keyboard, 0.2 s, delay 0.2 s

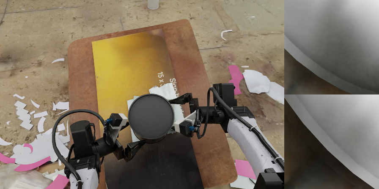R 107 666 361, -88 41 23, -19 -75 64, 92. L -28 679 298, 82 26 51, 56 -23 -79, 92. Camera 1038, 0 83 56, 100 0 0

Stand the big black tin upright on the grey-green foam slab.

R> a3 r6 w8 q1 x1 L> d3 r2 w8 i1 l2 x1
